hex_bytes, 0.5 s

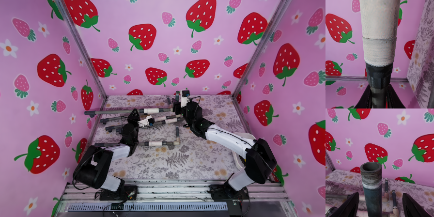R 83 591 562, -29 11 95, 96 6 29, 67. L -184 678 542, -3 -4 100, -1 100 4, 22. Camera 894, -1 77 64, 100 2 0

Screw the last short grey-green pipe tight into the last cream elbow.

7E08137FFCA77FA7EE457800800800800800800FFF
